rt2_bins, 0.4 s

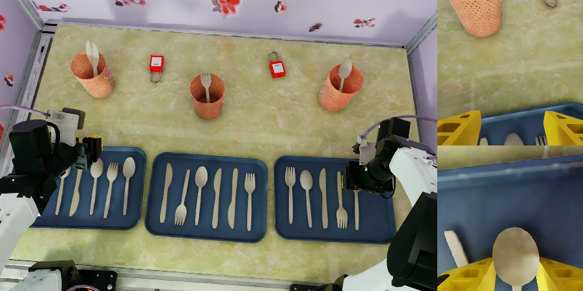R 288 -380 14, -3 0 -100, -5 -100 0, 31. L 332 310 114, 71 -11 -70, -13 -99 2, 49. Camera 57 -23 879, 34 1 -94, 7 -100 1

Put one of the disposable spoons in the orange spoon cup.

0 129 127 143 128 128 128 255 124 125 126 128 129 126 119
